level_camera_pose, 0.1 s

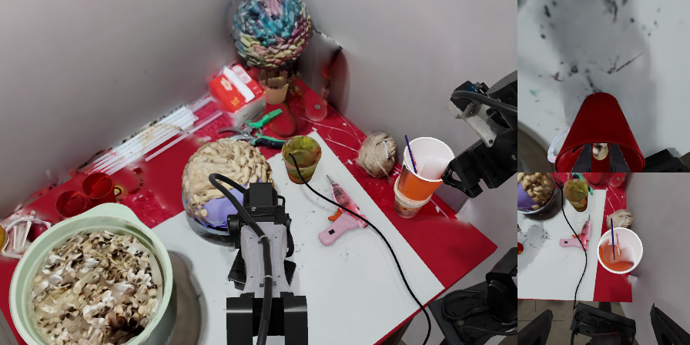R 326 837 541, -30 87 39, 78 0 62, 91. L 5 1079 424, 1 100 -2, 94 -2 -33, 14. Camera 1138, 0 85 53, 100 0 0
R581709385470587539578500562091 L501770356501600498594498467014

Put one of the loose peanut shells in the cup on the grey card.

R581709385470587538578500562092 L501770357500600499594500467011
